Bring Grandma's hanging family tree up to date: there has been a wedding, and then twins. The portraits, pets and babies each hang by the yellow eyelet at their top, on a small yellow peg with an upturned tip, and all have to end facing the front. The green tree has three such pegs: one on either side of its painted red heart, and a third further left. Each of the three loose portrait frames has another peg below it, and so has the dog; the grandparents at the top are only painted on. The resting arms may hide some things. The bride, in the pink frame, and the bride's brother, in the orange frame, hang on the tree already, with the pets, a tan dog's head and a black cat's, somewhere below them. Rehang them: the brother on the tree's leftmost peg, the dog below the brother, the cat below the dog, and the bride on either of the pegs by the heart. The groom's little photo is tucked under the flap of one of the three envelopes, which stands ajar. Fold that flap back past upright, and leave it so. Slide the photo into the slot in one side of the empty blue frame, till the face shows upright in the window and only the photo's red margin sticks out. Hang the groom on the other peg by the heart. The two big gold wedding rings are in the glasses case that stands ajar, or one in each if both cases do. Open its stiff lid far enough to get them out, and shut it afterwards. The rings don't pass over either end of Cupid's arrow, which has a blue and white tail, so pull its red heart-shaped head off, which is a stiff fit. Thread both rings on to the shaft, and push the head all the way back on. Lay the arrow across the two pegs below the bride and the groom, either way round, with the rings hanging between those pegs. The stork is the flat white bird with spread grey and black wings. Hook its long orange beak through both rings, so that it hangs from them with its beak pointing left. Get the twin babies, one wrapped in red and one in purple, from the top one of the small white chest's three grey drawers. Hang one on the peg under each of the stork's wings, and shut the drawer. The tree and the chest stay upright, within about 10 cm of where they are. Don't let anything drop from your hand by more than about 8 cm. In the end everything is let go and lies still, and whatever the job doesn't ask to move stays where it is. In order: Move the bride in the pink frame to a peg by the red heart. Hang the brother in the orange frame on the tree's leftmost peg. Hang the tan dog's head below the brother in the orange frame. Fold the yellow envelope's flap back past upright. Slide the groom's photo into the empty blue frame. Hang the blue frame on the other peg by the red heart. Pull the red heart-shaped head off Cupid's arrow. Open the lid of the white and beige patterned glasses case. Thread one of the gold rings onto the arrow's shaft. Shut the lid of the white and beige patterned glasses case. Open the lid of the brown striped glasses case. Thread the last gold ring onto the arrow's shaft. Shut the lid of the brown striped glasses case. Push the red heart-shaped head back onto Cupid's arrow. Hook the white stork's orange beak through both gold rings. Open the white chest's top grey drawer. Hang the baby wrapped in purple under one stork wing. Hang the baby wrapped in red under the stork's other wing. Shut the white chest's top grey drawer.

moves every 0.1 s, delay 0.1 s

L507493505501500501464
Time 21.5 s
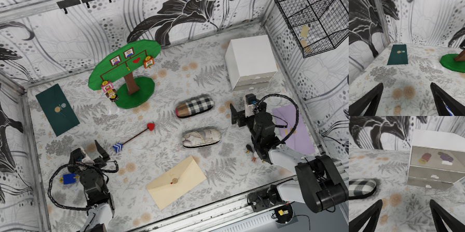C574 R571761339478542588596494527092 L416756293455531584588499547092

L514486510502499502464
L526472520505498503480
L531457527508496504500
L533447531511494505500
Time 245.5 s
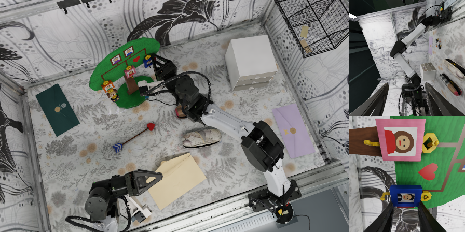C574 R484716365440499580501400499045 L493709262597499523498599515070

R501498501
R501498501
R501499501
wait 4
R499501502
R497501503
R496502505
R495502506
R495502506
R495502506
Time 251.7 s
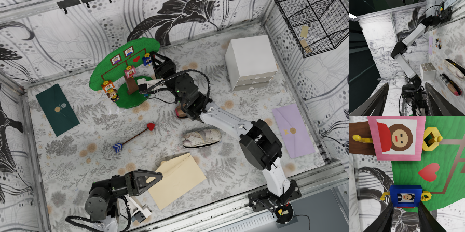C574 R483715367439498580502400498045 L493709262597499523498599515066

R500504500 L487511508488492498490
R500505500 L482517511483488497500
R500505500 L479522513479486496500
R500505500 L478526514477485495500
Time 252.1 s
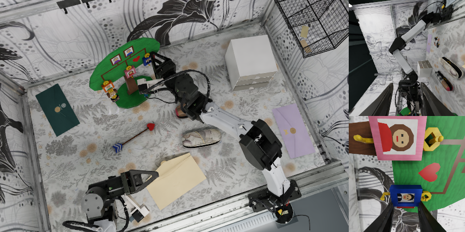C574 R483716367439498580502400498045 L489710264595500530499600506052

R500504500499500500528 L478530516474484495500
R501503500500500500528 L477531516474484495500
R502503498501500501525 L477530514474484496500
R504503496503501502500 L477527514475484497500
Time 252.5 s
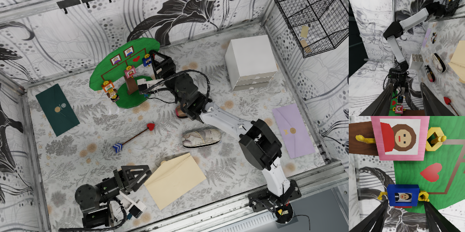C574 R483716367439498580502400498071 L482717268589504545504598483052

R505504494504501503500 L477524514476485498500
R506505493505502503500 L478523513477485498500
R507502493506502504500 L477524512476486499500
R508500493506503504500 L477526512476486499500
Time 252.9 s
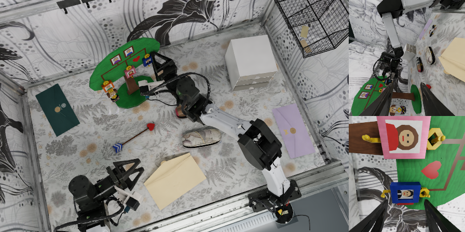C574 R485717366440494580505400496071 L475724273581514557512591461052

R510496489505503503500 L477524512476486499500
R511493486505502502500 L478524510476486499500
R516485478504502501500 L478524510476487500500
R521470472504501501500 L477523510477487500500
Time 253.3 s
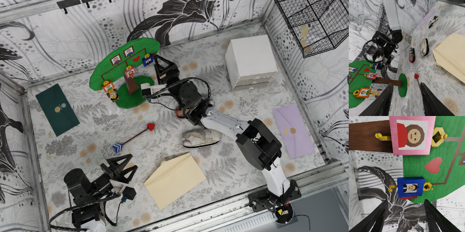C574 R487721364441491581507400494071 L467732277572529564520579442052

R518461476505501502500 L477523510477487501500
R513458484506501504500 L477523509476487501500
R508470491505502503500 L477522510476488500500
R505487494503502500500 L476521510475487500500
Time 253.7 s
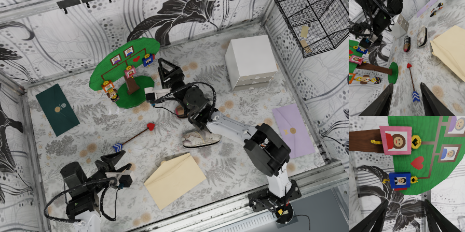C574 R490714359441488580509401492071 L460739281563545564528564428052

R504492495 L476522509475487500500
R504492495 L476522508474488500500
R504492495 L476522508474488499500
R504492495 L476523508473488499500
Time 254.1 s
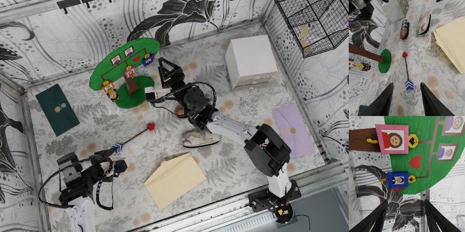C574 R491714359442488581509401491071 L452746285554561558536545418052

R503491495 L477523507473488500500
R503490495 L477523506473489500500
R502490497 L478523506473490500500
R502493498 L479522504473490499500
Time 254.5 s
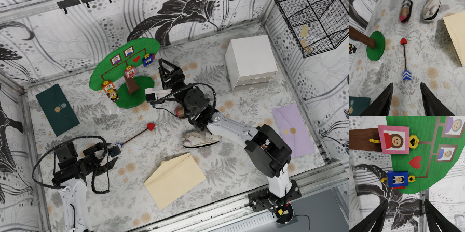C574 R491713358442488581507401490071 L444753289547575546545524414052

R502495499 L486516500480493499500
R502495499 L491515498483494499500
R501495498 L494515498485495498500
R501495498 L495515501486496498500
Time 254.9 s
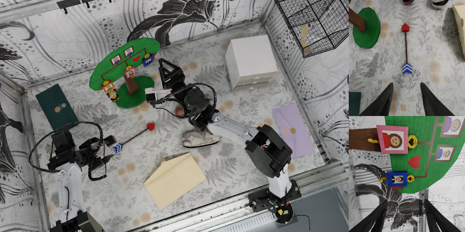C574 R491713358443488581507401490071 L439758292543583535550510414052

R501495498 L498511501490497498500
R501495499 L503509499493498498500
R501495499 L506507500496499498500
R501495499 L506508502497500498500
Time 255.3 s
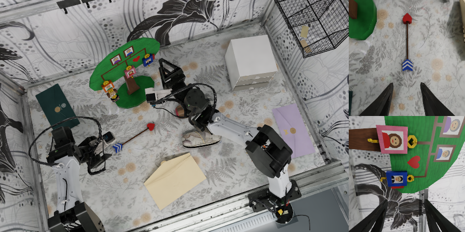C574 R491713358443488581507401490071 L437762292541587528554501416052

R501496499 L508510503498500497500
R501497499 L508511504498500498500
R500497499 L509511504
R500498499 L508510502
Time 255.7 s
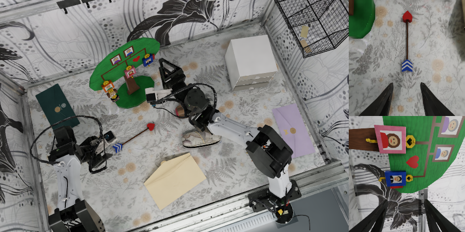C574 R491712358443487581508401490071 L437764292541587526555500416052

R500498500 L507509500498501497500
R500498500 L506508499498501497500
R500498500 L506507498498501497500
R500498500 L506505499499501497500
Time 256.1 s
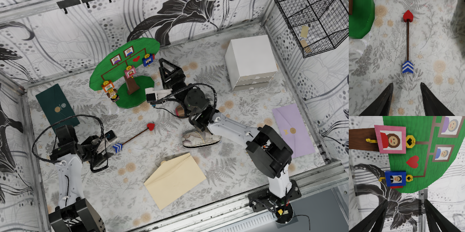C574 R491712358443487581508401490071 L438765293541587526555500416052

R500498500 L506505499499501497500
R500498499 L506505499499501497500
R500498500 L506505498498501497500
R500498500 L507505498498501497500
R500498500 L507505498498501497500
R500498500 L506505499499501497500
R500498500 L506505499499501497500
R500498499 L506505499499501497500
R500498500 L507505498498501497500
L507505498498501497500
L506504498499501497500
L506504499
R500498500 L506504499
L506503499
L506503499
L506503499499501497500
L506503499499501497500
L506503499
L506503499
L506503499
L506502499
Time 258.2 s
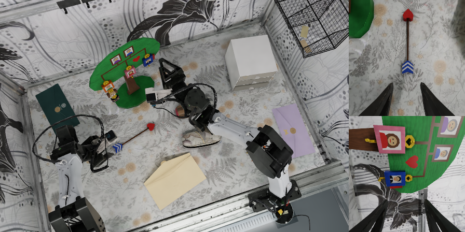C574 R491712358443487581508401490071 L438766293541588526555499416052

L506501500
L506501500
L505501500
L505501500
L505501500
L505501500
L509509503
L512516505
L512517505
L512516506
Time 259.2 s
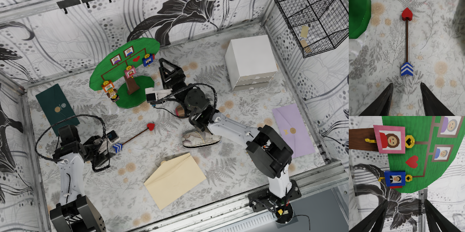C574 R491712358443487581508401490071 L439769293541588525554499416052

L509512507501501498500
L510512506
L509511505
L508510503
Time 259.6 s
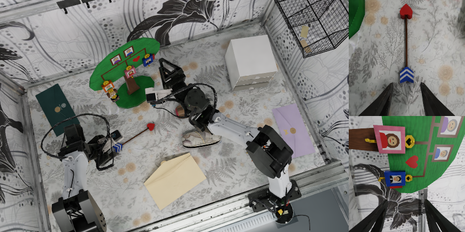C574 R491712358443487581508401490071 L441773295542588524553498415052

L508508504
L508508504
L509509504
L509509502
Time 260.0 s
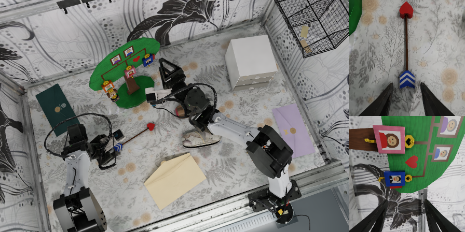C574 R491712358443487581508401490071 L443774296542587525553499415052

L507506501
L505504501
L504502501
L504502500
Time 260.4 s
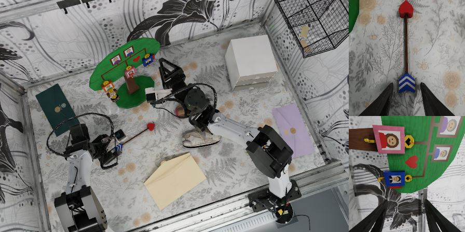C574 R491712358443487581508401490071 L444776296542587525553499415052

L504502500
L504502499
L504502499
L504502499
L504502499
L504502499
L504502499
L504501500
L503500500
L502499500
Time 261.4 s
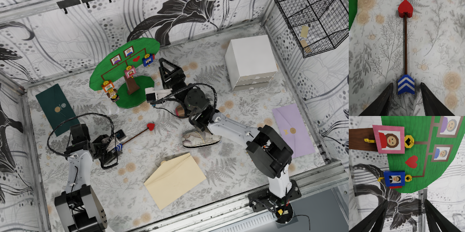C574 R491712358443487581508401490071 L444777296543587524553498415052

hold
hold
R501501493497497499481 L501501500
R502502487494495497481 L501504500
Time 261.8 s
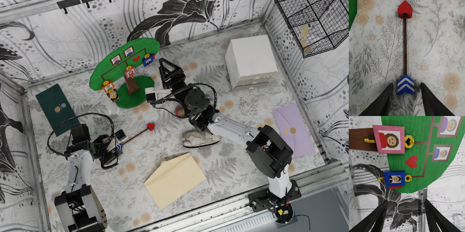C574 R491712358443487581508401490068 L444777296543587524553497415052

R503506475489491494489 L501504500500500500460
R504514465484488492500 L501502501500500500460
R502525458479484489500 L500491501500500500465
R499534456476483487500 L500481501500500500469
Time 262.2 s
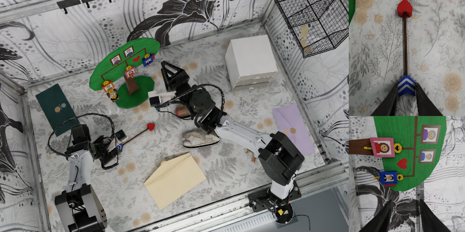C574 R493706353439490578507401493053 L445778296543587524553497415031

R499540455474482485500 L500468502500500500469
R500544455473482484500 L499456503501500501469
R501547453472482483500 L501450495507498505490
R502547452472482482500 L505448484512496509490
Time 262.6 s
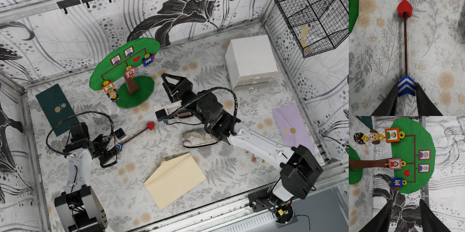C574 R494705340427506568500400509053 L445775296544587522553495415031

R503547453472483483500 L508450474515494512490
R503544455474484484500 L507455473516493513490
R503538462477487486500 L502464482514493513490
R503531464479487488500 L499467484514492513490
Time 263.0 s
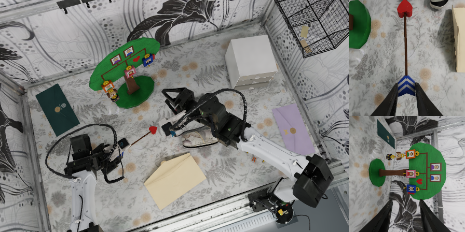C574 R495711326419530550483406529053 L449759286536587535556510418031

R503525463480487489500 L499467482515491514490
R504522464481488490500 L500468480515491513490
R504521463481488490500 L500465478516491513490
R505521462480488489500 L500465478515491513490
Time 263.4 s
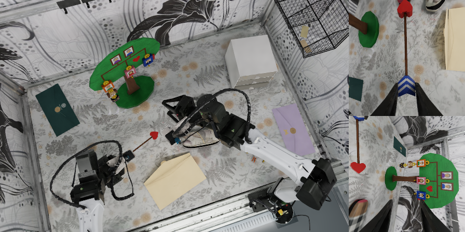C574 R496714318417542536472412539053 L452751278525585547558526423031

R505521462480488489500 L500467476514490513490
R506521460480487489500 L501468472514490513490
R507522458479487488500 L500471468513489512490
R508521461480488489500 L498476469511489511490
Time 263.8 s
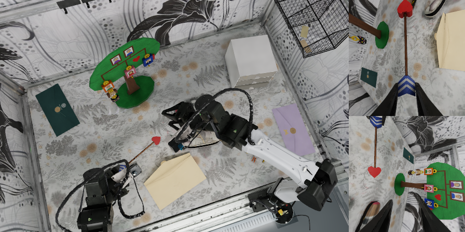C574 R496716309417552521462420546053 L456741269514579560557543430031

R508521458479487488500 L496480474509489510490
R509523456478486487500 L494484478508489509490
R507521464481489489500 L491490487505489507490
R501527469484491490500 L488492494504490505490
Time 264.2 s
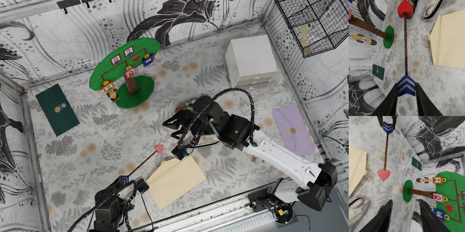C574 R498716299419558504452429551053 L460735260506573568555554436031

R496533475486493490500 L486492500504491503490
R492535478487494490500 L488491502505493502490
R491535482488495491500 L491490503505495502490
R494530487489497492500 L492490504505496502490
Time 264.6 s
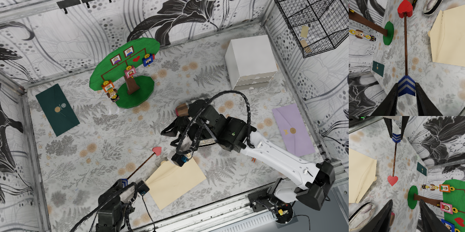C574 R496719293421561495446434552053 L458736258503575567557554438031

R495526490491498493500 L492489504506496502490
R495524492491499494500 L492489504506496502490
R493526493492499494500 L492489504506496502490
R492526494492499494500 L492489504506496502490
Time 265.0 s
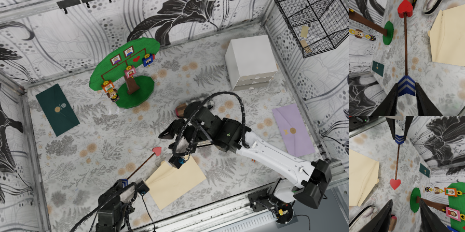C574 R494721291422563492444437553053 L458736258502575566557554438031

R492525494493499495500 L492489504506496502490
R493524495493500495500 L492489504506496502490
R495521495494500495500 L493490505505496502490
R497521496494500495500 L495492505505497501490
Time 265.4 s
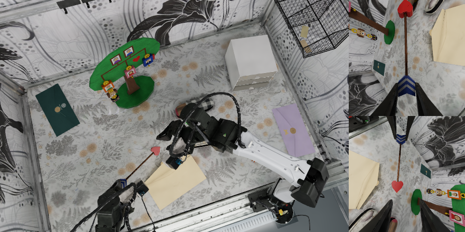C574 R493723290423563491443437553053 L458735258501574567557555439031

R498522497494500495500 L498493505504498501490
R498522498494500494500 L499493504504499500490
R499523497494500494500 L500494504503499500490
R499523497494500494500 L500494504
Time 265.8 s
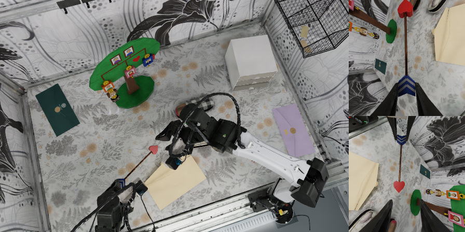C574 R492723290422562491443437553053 L456735258499573568558556441031

R500522497494500494500 L501494504
R500522497494500494500 L500494504
R500522497494500494500 L501494504
R500522497494500494500 L501494504
R500522497494500494500 L501494504
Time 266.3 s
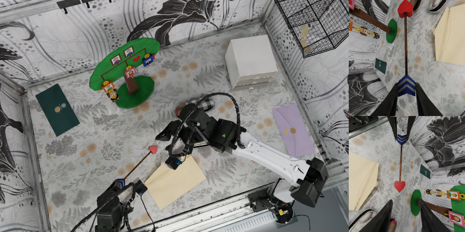C574 R492723290422562491443437553053 L456735258498573568558556441031

R500520497494500495500 L501494504
R501514496495500496500 L501494504
R502508495496499497500 L501494504
R503506495497499498500 L501494504
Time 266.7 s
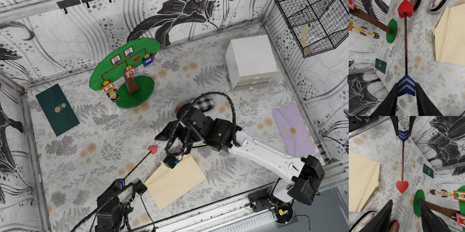C574 R491727291424564490442440556053 L456735258498573568558556441031

R503506495497499498500 L501494504
R503506496498499498500 L501494504
R503506496498499498500 L501494504
R503506496498499498500 L501494504
R502506496498499498500 L501494504
R503506496498499498500 L501494504
R502505496498499498500 L501494504
R502506496498499498500 L501494504
R502505496498499498500 L501495504
R502505496 L501495503
R502505496 L500496502
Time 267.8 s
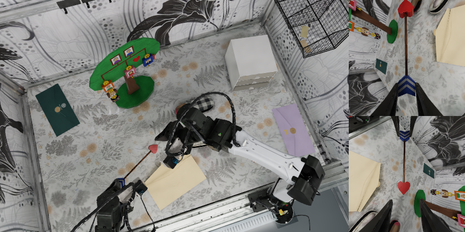C574 R491727290424565489442441556053 L456734259498572569558557442031

R502505496 L500497501
R502505497 L500497501
R502505497 L501497501
R502505497 L501497501
R502505497 L500497501
R502505497 L500497501
R502504497 L500497501
R501504498 L501497501
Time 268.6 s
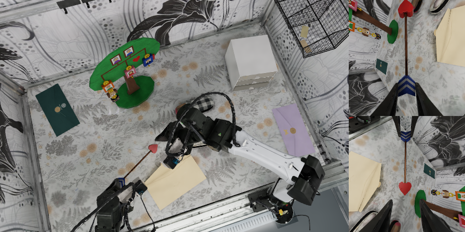C574 R492727290425565488441442556053 L456734259498572569558557442031

R501503498 L501497501
R501503499 L501497501
R501502499 L500497501
R501502499 L500497501
R495505498 L501497501
R490509496500501498500 L501497501
R485511496500502498500 L501497501
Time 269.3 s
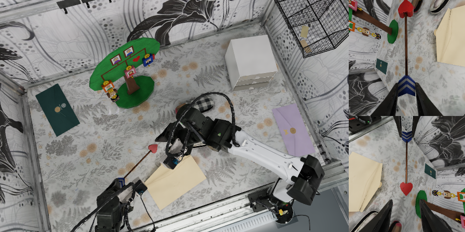C574 R492728290425565488441443556053 L456734259498572570558557442031

R484509498502503498500 L500497501
R486503504503504500500 L500497501
R487498507504504502500 L501497501
R488495508504504503500 L501497501
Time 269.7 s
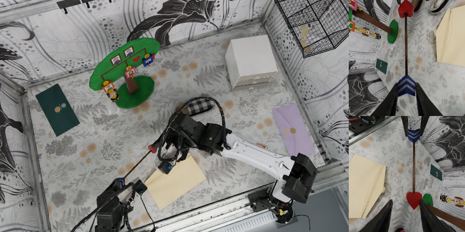C574 R489734286429569485437447557053 L456734259498572570558557442031

R487495508504503503500 L501497501
R489494508504503503500 L501497501
R489495507504503503500 L500497501
R488494507504503503500 L501497501
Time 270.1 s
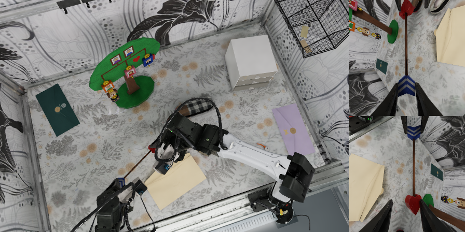C574 R487736286429569486437448558053 L456734259498572570558557442031

R488494507504502503500 L501497501
R489494507503502503500 L501497501
R491492508503502504500 L501497501
R493490508504502504500 L501497501
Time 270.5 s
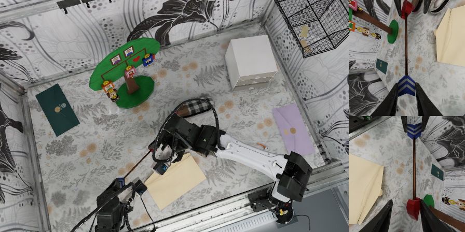C574 R485737286430570486437448558053 L456734259498572570558557442031

R493489508504502504500 L500497501
R494490507504502503500 L501497501
R494490507503502503500 L501498501
R494490507503502503500 L500498501
R494490507503502503500 L500498501
R494490507503502503500 L500498500
R494490507503502503500 L500498500
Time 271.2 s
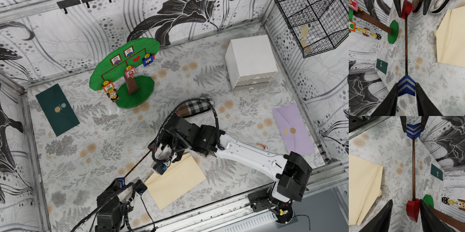C574 R485737286429569486437447558053 L456734259498572570558558443031

R495492506503502503500
R497495504502501502500 L500498500
R499498503
R499499502
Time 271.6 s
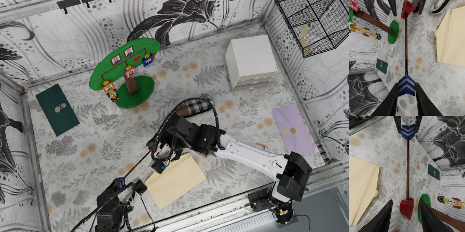C574 R483735287427568489439445557053 L456734259498572570558558443031

R499499502
R499499502
R500499502
hold
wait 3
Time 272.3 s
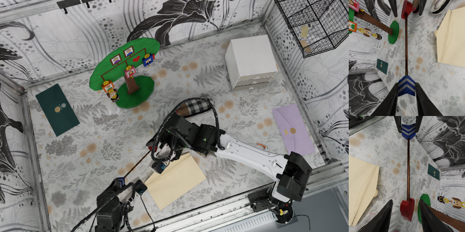C574 R483735287427568489439445557053 L456733259498571570558558443031

hold
R500498501
R500498501500500501500
R500497501500499502500
R500496501
R500497500
R500498500
R500498500
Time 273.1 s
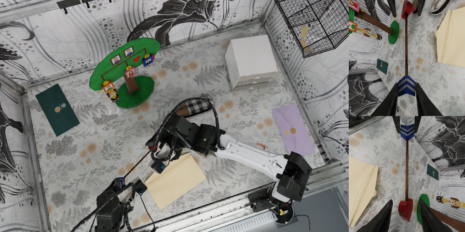C574 R483734287427567489440444557053 L456733259498571570558558443031

R500498499
R501498500
R501498500
R501498499
R501498499
R501498499
R501498499
R501498499
R501498499
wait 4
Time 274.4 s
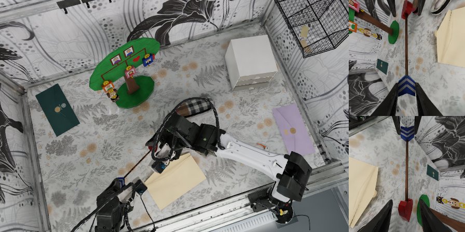C574 R483734287426567488440444557053 L456733259498571570558558443031

hold
R501499501499500501500
R502498501498499501500
R502498502
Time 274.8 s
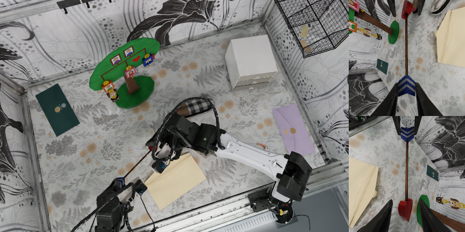C574 R483734287426566487440444557053 L456733259498571570558558443031

R502498501498498502500
R501499499
R501499498
R501500498
